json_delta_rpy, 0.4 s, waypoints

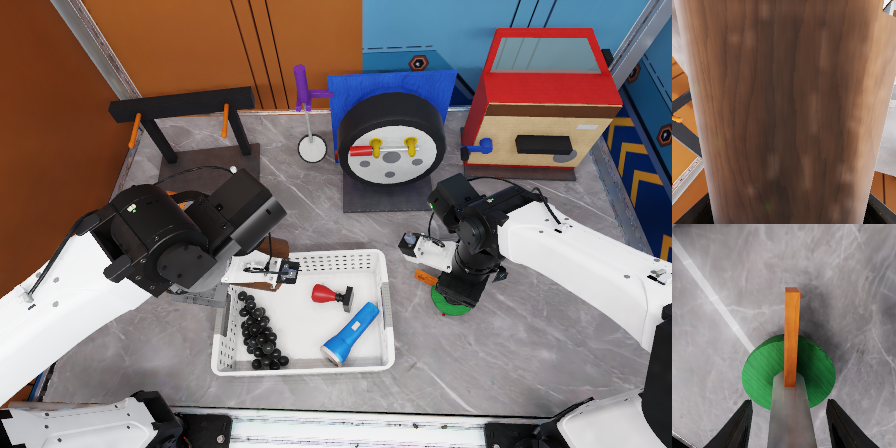R 248 -182 62, 2 -1 -100, 88 -47 2, 55. L 233 204 227, 45 29 -84, -89 20 -41, 83. Camera -5 -11 720, 50 7 -86, 3 -100 -6

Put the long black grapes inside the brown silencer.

{"right": {"position": {"x": 0.1, "y": 4.3, "z": 35.2}, "rotation": {"roll": 0.1, "pitch": 0.1, "yaw": -0.3}}, "left": {"position": {"x": 17.1, "y": -4.5, "z": -5.9}, "rotation": {"roll": -8.2, "pitch": -3.9, "yaw": 5.6}, "grip": 0.43}}
